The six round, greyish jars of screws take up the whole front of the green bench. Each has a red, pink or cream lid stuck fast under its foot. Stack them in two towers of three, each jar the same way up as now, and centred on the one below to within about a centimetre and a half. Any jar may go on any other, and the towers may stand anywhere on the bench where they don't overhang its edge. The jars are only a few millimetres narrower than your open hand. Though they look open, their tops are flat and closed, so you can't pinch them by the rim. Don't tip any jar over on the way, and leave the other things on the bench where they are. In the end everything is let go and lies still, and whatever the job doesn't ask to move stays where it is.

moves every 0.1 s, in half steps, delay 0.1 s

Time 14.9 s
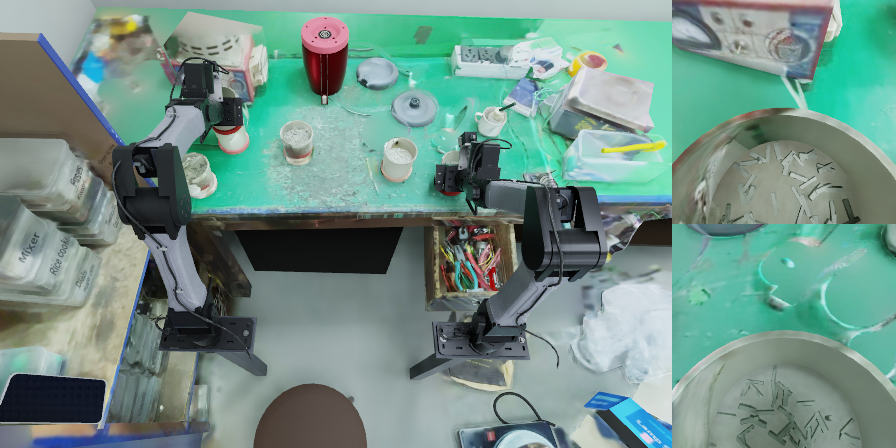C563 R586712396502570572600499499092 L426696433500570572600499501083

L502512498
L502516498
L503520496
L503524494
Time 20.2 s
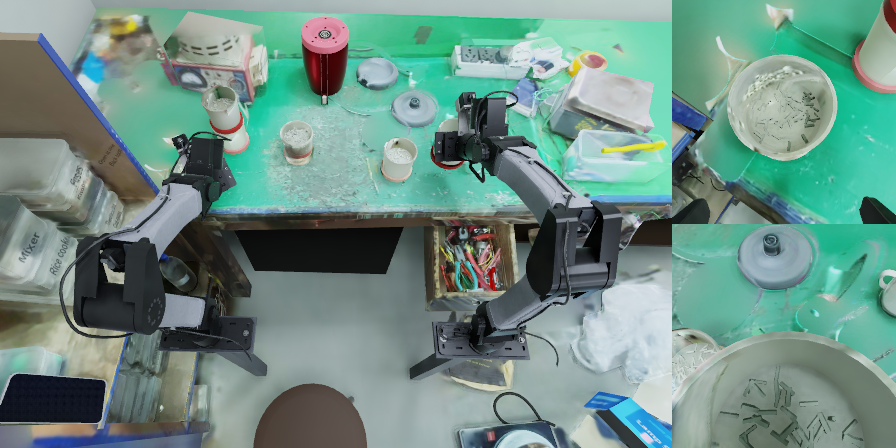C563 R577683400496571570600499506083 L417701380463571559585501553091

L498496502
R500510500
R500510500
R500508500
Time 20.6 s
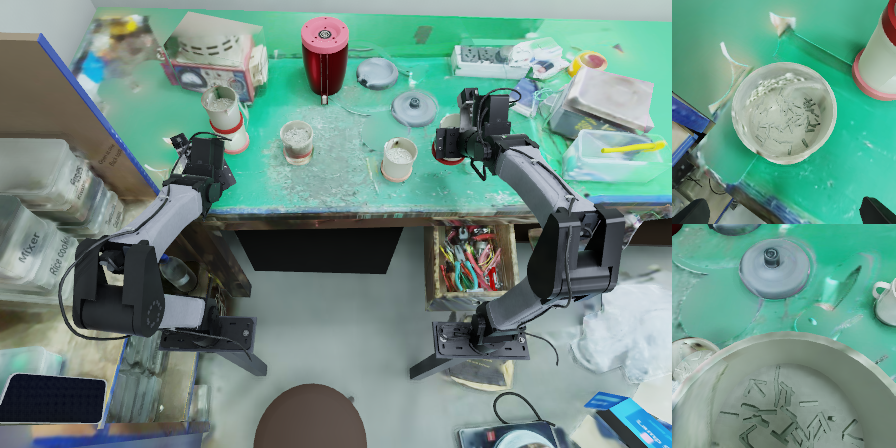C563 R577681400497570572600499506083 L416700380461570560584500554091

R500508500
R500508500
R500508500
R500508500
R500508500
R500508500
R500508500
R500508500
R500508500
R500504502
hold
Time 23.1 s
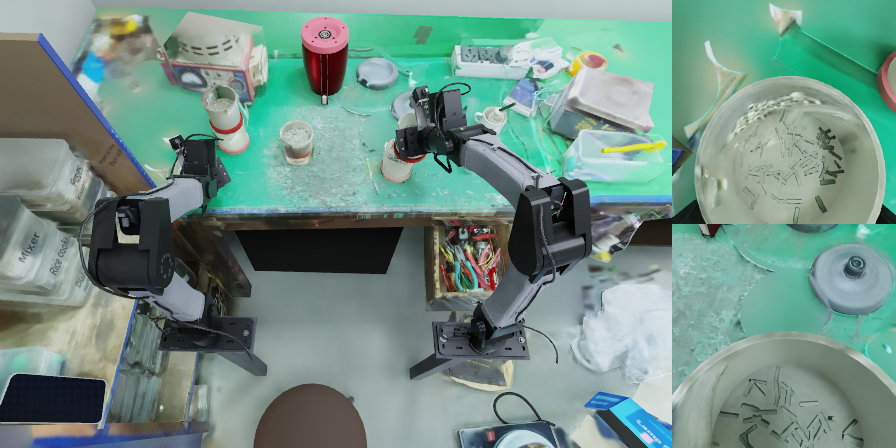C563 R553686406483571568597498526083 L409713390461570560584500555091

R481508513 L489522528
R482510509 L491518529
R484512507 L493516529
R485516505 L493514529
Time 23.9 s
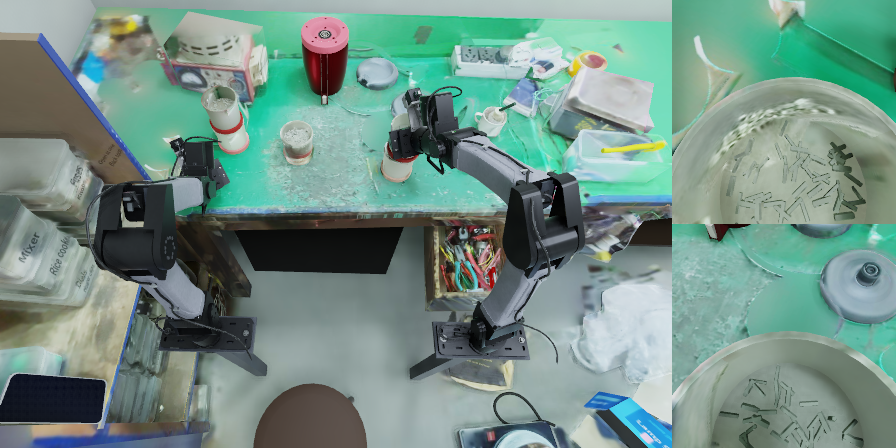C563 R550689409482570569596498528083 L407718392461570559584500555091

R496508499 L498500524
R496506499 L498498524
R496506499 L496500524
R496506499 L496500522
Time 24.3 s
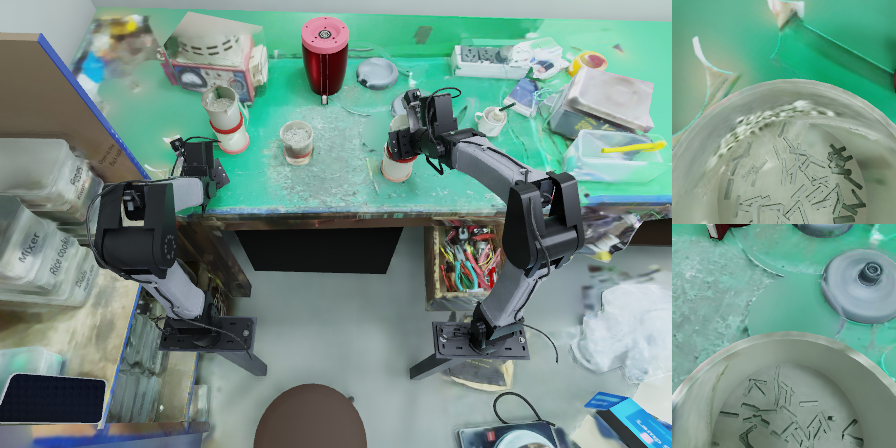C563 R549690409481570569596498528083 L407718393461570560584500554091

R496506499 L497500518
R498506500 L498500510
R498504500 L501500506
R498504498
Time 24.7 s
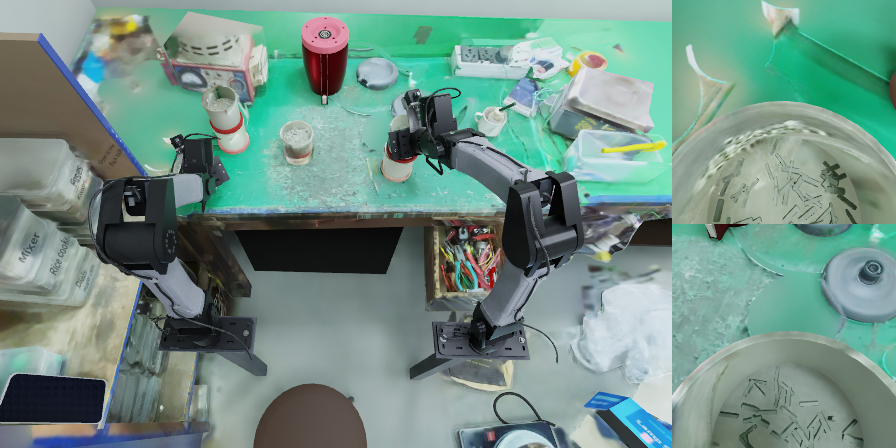C563 R549690409481570569596498527083 L407718395462570561584500554091

R498502498
hold
R498502498
hold
R498502498
R498504498
hold
R498502498
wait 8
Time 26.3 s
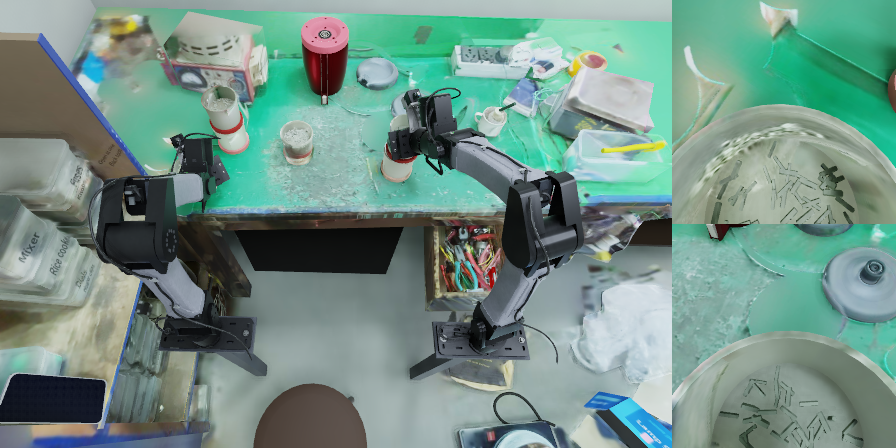C563 R549690409481570569596499528083 L407718396462570561585500553091

hold
R500502498500500498514 L500500498500498500495
R500502498500500498509 L500500498500498500495
R502504498498500498506 L500500498500498500495
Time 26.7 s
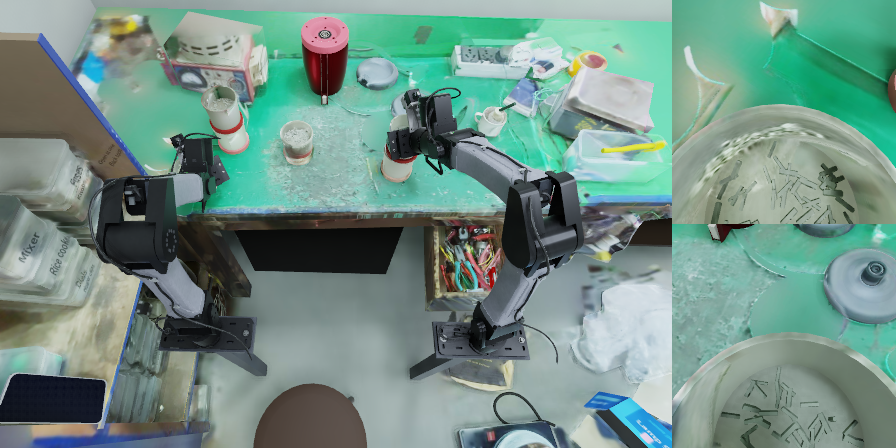C563 R549690409480569570596499528089 L407718396462570561585500553089

R505506497 L500500498500498500495
R507506495 L500500498500500500495
R507508495 L502502500500500500495
R507508495 L502502500500500500495
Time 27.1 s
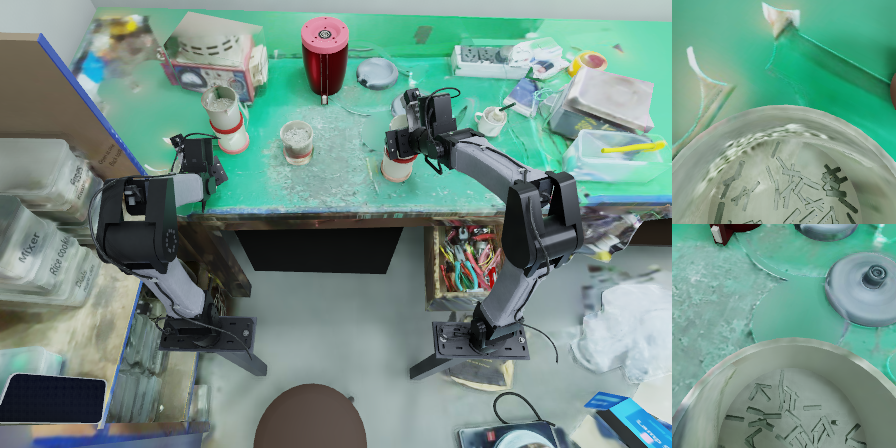C563 R548690409480569570596499528092 L406718395461570560584500554085

R507508495 L502500500500500500495
R509494483 L500490500500500500508
R514480470 L500480500
R519458451 L500462500500502500500
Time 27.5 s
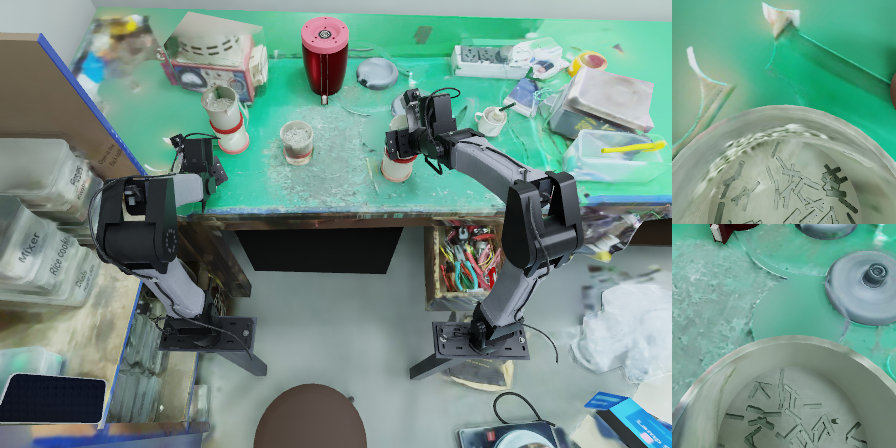C563 R548690409480569569596499528092 L406718395461570560584500554085

R524434435 L502446502500504500500
R525408419504498501500 L503424505502506500500
R522398411506496501500 L505402507506508501500
R486408418506490501500 L503382515512510502500
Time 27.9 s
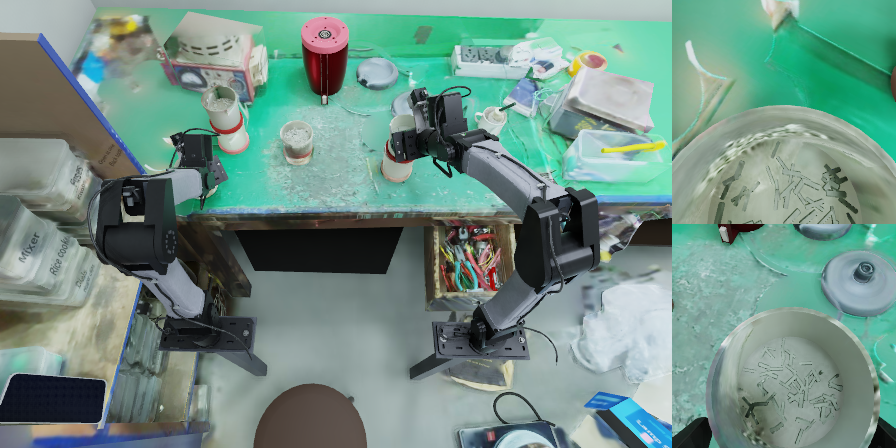C563 R551681401480569570596499528092 L407716394463574557585502553085

R447424431504484501500 L503374519514510503500
R416458458502482498500 L501384518511510504500
R411472484504484499500 L499396514509508504500
R424476506508492501500 L501408508508508503500
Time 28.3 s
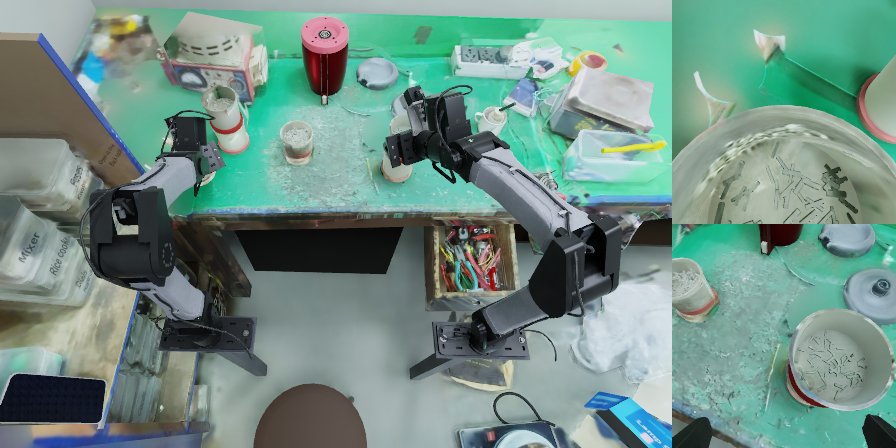C563 R541670391472566569592499539092 L408704397466573559587500550085

R429494524508496503500 L501408508509508504500
R425502531508496503500 L500404510511508504500
R422498537511494506500 L500398512513508504500
R421494545517494509500 L499394514513508504500
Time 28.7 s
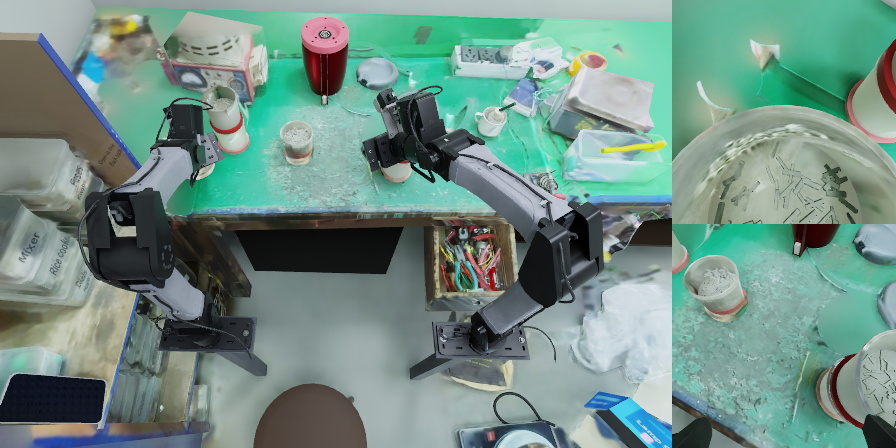C563 R529673392467568566589499546092 L409698398468574559588501547085

R420494547519494509500 L499394514513508504500
R420496548520494512500 L502396513513508504500
R420504550520494512500 L502398511513508504500
R422506551520492512500 L502402511513508504500
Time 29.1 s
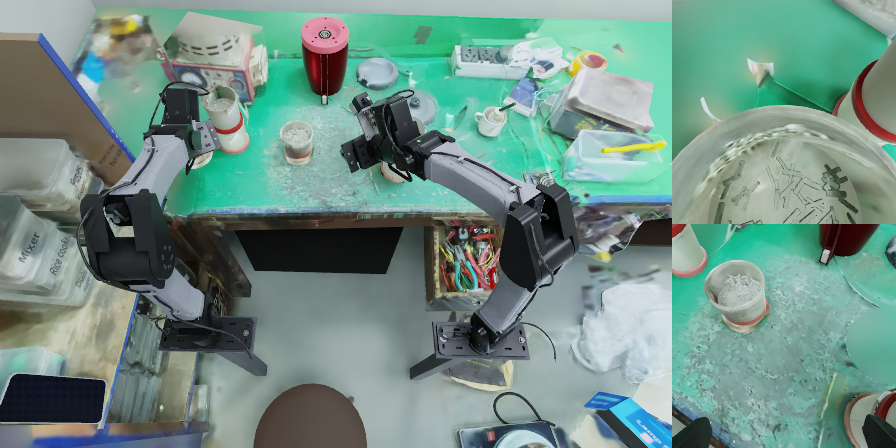C563 R517679396462566565586499551092 L410690401469574560589501545085

R424508551520492512500 L504404511512508502500
R426512550520490512500 L506404513512508502500
R426516548520488514500 L505406515511508504500
R431516544520488514500 L506416513509508504500
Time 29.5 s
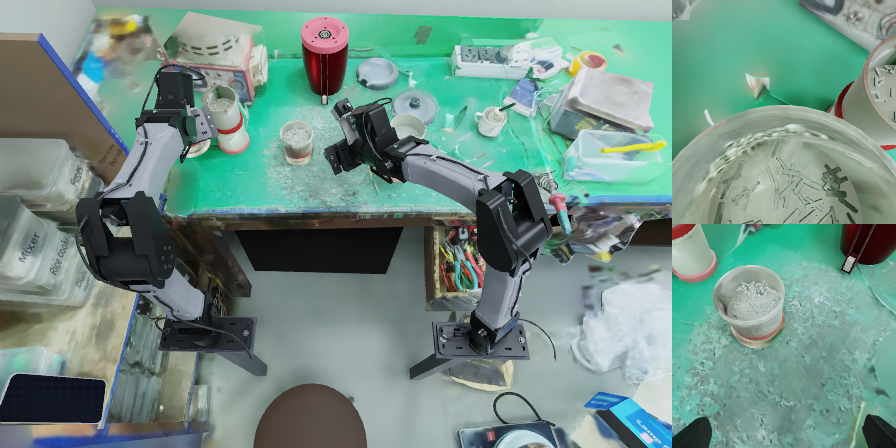C563 R507687401458563565584499554092 L411680403470573562590500543085

R445500537518490511500 L504438509508506503500
R450494531518492511500 L506452509506506503500
R454488528518492511500 L506462511504506503500
R456492529516494511500 L508460514506506503500
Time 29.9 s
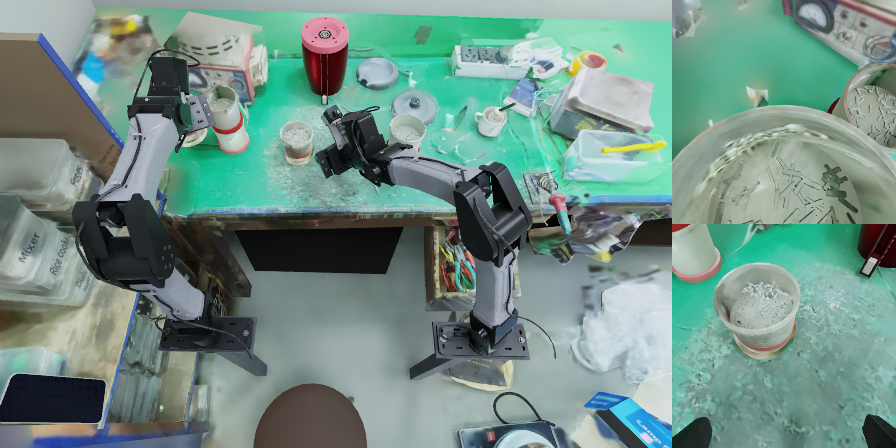C563 R501694404455561566582499557092 L411674404471572563590499543085

R461498523513494508500 L505454515508506503500
R465496522511494508500 L506454513509506504500
R468490521511496508500 L506456513509506504500
R470486519511496508500 L506460513508506503500
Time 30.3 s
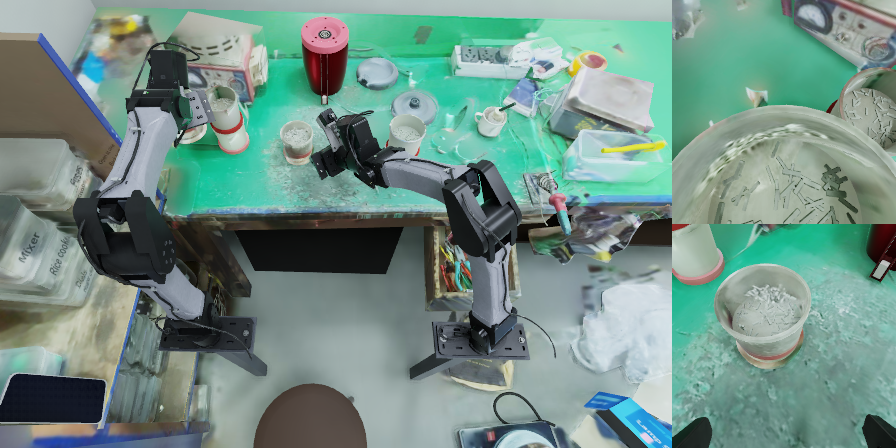C563 R498698406454559566582499558092 L411672405471573562591500542085

R470488517511496506500 L508462514508508503500
R472492517511496506500 L508460514509508504500
R472492517511496506500 L508460512509506504500
R477488516509496506500 L506462511509506504500
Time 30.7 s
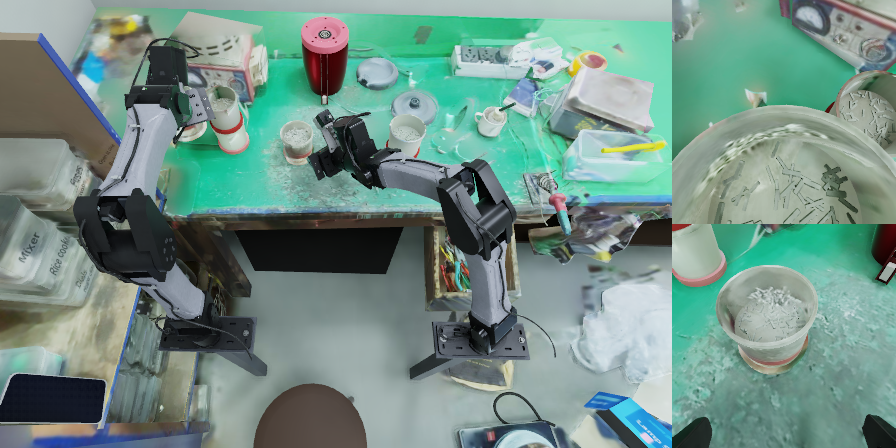C563 R496700407453559566581499558092 L411671406472573562591500542085

R479482516511496506500 L506462511509506504500
R481476515511496506500 L506466511509506504500
R481478513511496506500 L506468509509506504500
R483480513509496506500 L506468511509506504500
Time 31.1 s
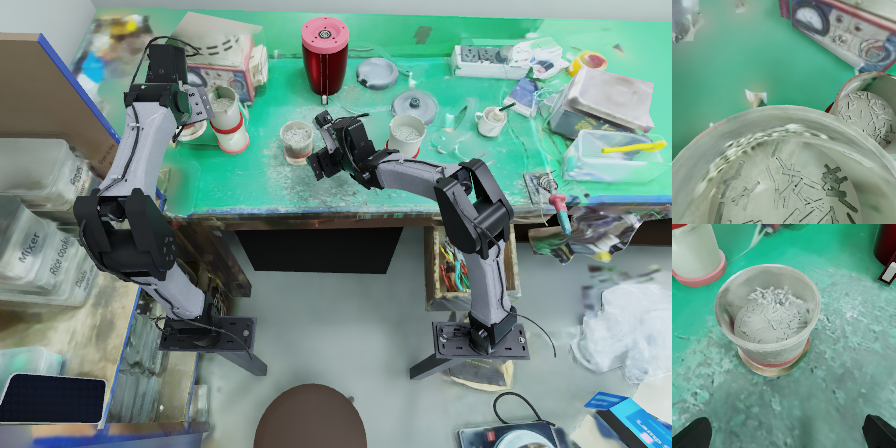C563 R496700407453558566581499559092 L411670406472573562591500541085

R483480513509498506500 L506466511509506504500
R486484510507498505500 L506468509510504502500
R489490506 L505476507508504501500
R493496503 L504486503506502501500
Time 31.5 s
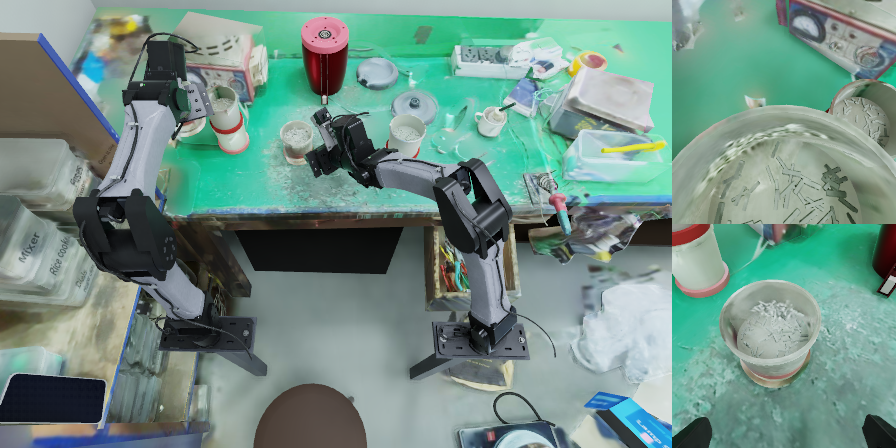C563 R494698408451555568581499559092 L412668407472572564592500540085

L502488502
L502488502
L500488502
L500490502
L500490502
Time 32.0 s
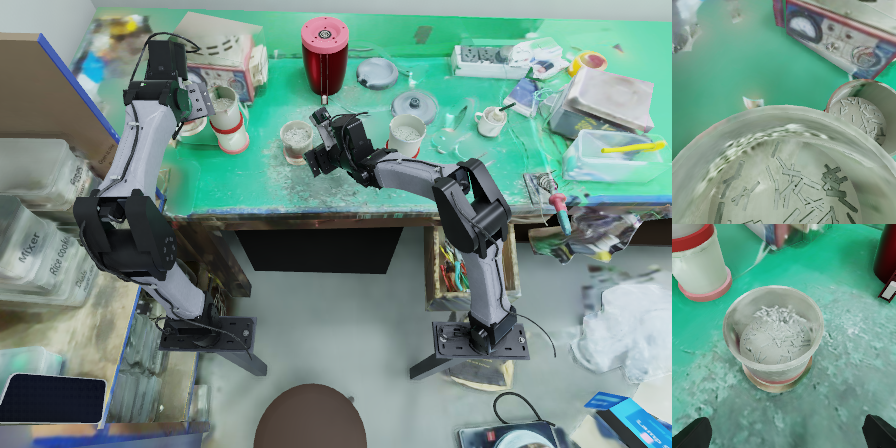C563 R493698409450554568580499559092 L412667407472571564592501539085

L500492500
L498494498
L499494496
L499496496
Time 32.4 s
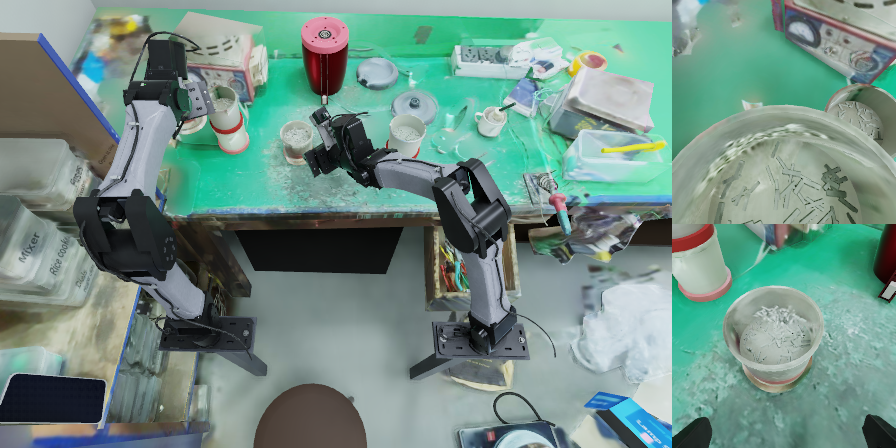C563 R493698409450554568580499559092 L412667408472570565592500539085

L499496496
hold
hold
L498504498
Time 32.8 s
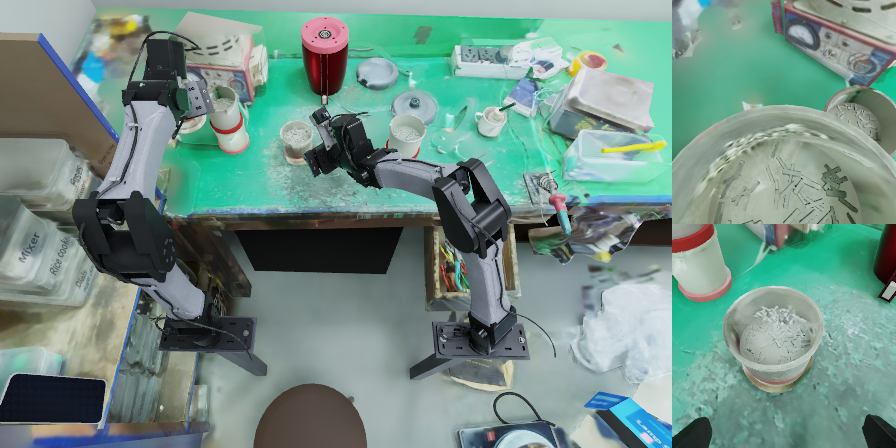C563 R493698409450554568580499559092 L412666408472570566592500539085

L498504498
L498504498
L498504498
R480514511 L498504498
R459528525500498500500 L498504498
R448544539 L498504498
R452554542496498497500 L498504498
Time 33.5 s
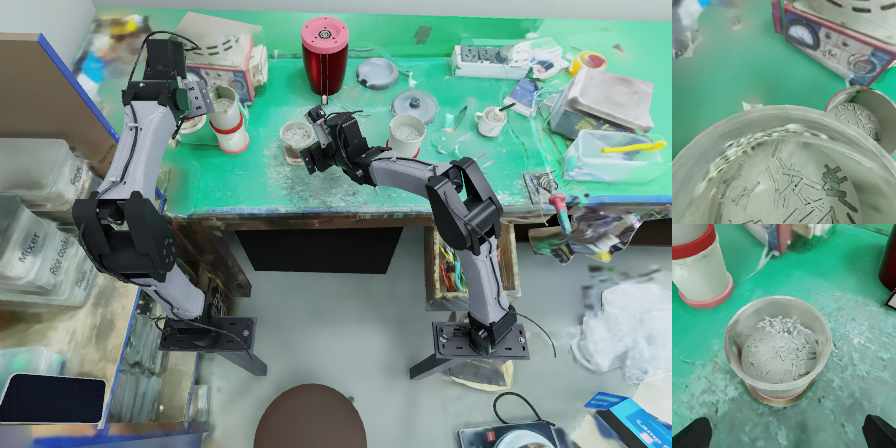C563 R489699412449553568580499560092 L412666408472570566592500539085

R462550542 L498504498
R479532527 L500504500
R484530520495500495500
R489530516495500495500
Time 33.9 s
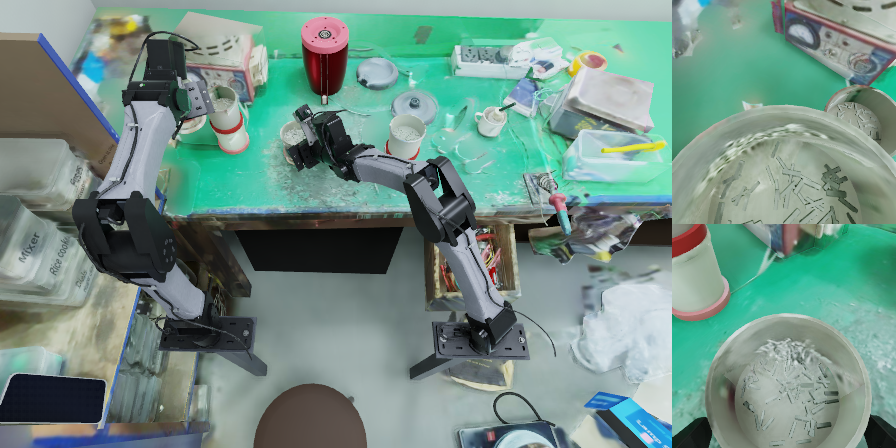C563 R482705419449552568579499561092 L412666408472570566592500539085

R487534518495500495500
R492540511493500495500
R495538505493500495500
R497532504493500495500
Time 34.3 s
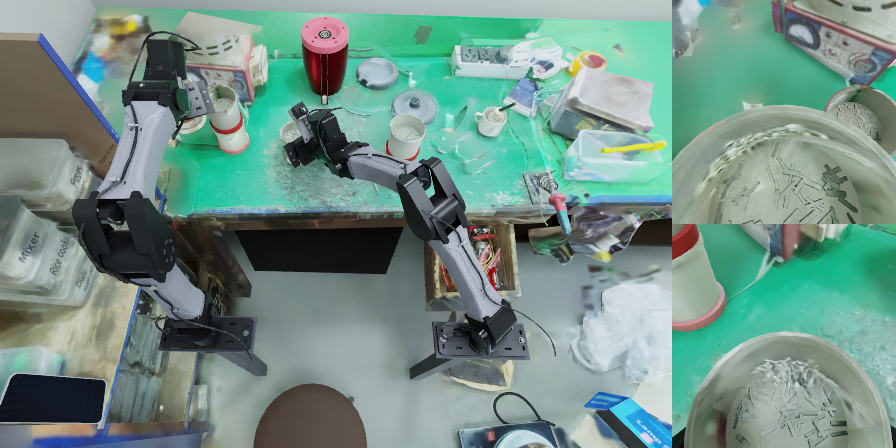C563 R479708423448551569580499561092 L412666408472570566592500539085

R495526505493500495500
R495524505495500495500
R495528503493500495500
R500530500493500495500
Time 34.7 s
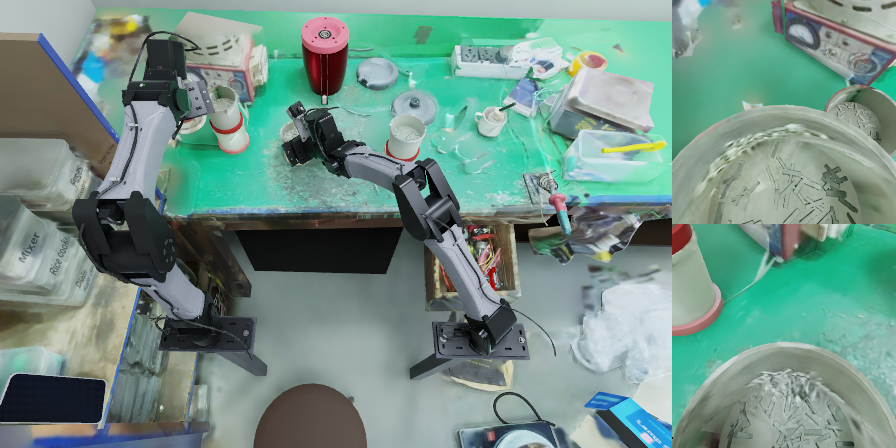C563 R477709425448551569580499561092 L412666408472570566592500539085

R503528496493500495500
R503524492493500495500
R503520492493500495500
R505518495495500495500
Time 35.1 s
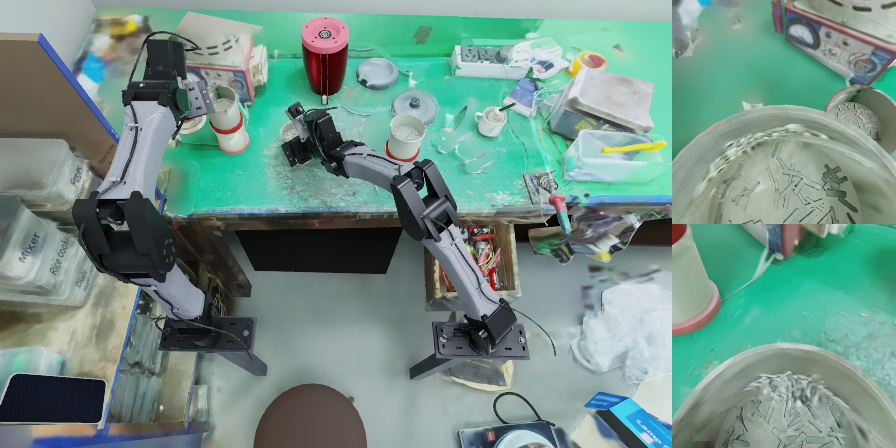C563 R477710426449552569580499561092 L412666408472570566592500539085

R505520493495500495500
R505518493495500495500
R503516494494500497500
R503514494
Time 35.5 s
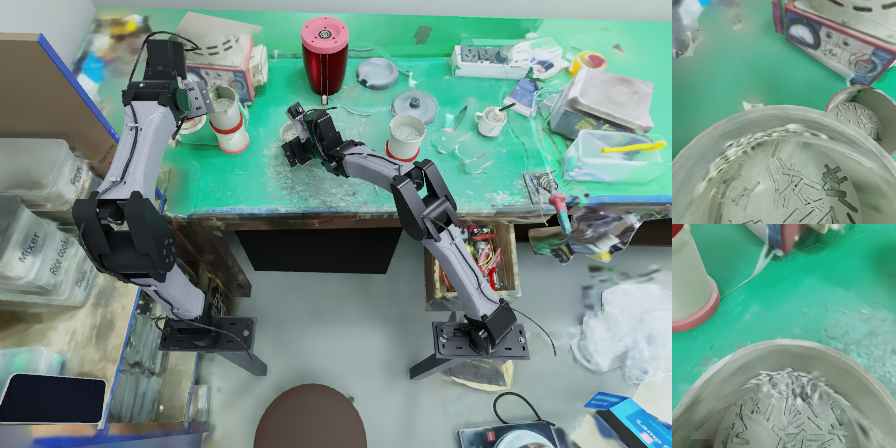C563 R477711426449553568580499561092 L412666408472570566592500539085

R501508496
hold
hold
hold
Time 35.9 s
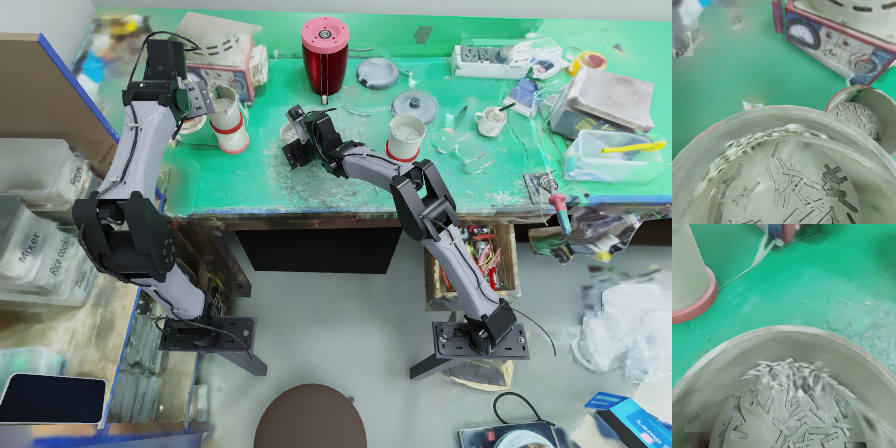C563 R477713425450555567579499561092 L412666408472570566592500539085

R500498500500500500495
R500498502500500500495
R500498500500500500495
R500498502500500500495
R500496502502500500495
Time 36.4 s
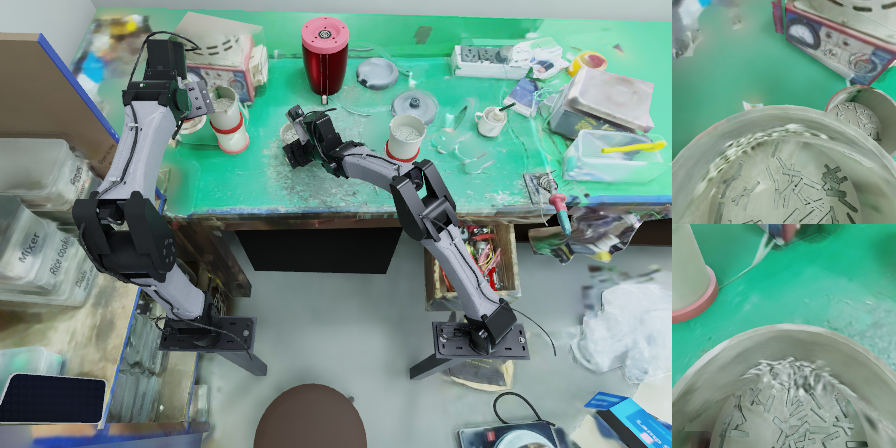C563 R477713425450555567579499561085 L412666408472570566592500539085

R500496502502500500495
hold
hold
hold
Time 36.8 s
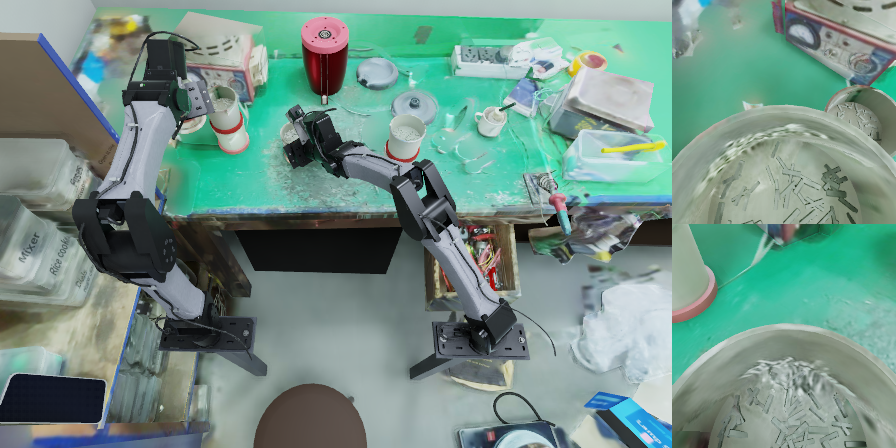C563 R477713425450555567580499561083 L412666408472570566592500539085

R502472500500502502508 L508502514500508500500
R506448499500504502500 L515502527500516500500
R517422497500506500500 L520502536500522500500
R529396495502508500500 L526500547500528500500
R538374495504512503500 L528494550502530498500
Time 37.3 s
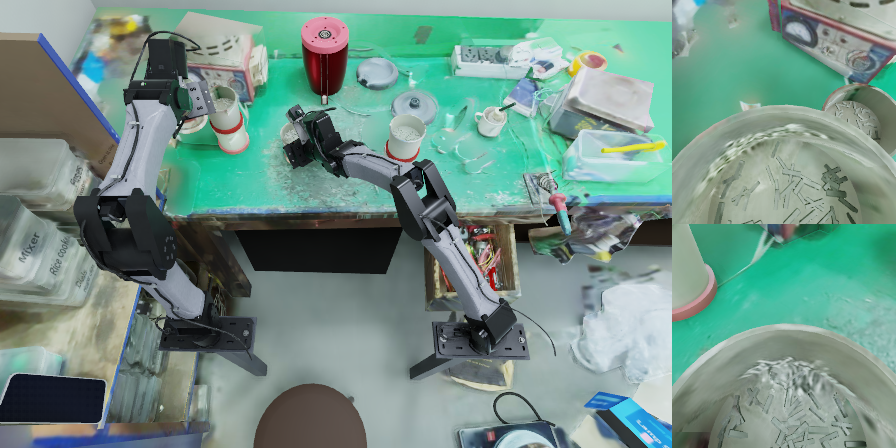C563 R478713425451557566580499561083 L413667409474571566593501536085

R549350497505514505500 L528488550504530499500
R540352505512512510500 L521488538504524499500
R527358517518512513500 L515488529504518499500
R533350518520514514500 L517488531504520499500
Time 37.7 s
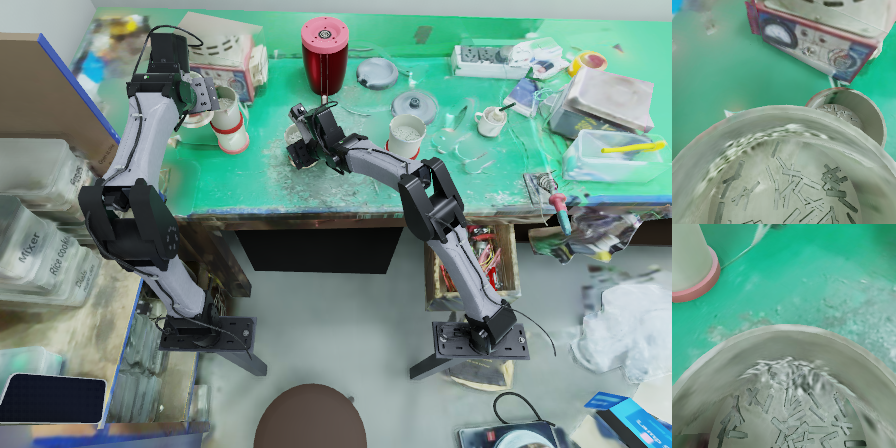C563 R481709420454563562580499560083 L416667414480572567596500528085

R548346517518516513500 L520490538504522499500
R546352516518516511500 L518490536504520499500
R538356523522514514500 L514494525504516499500
R550348525522516514500 L515494529504520499500
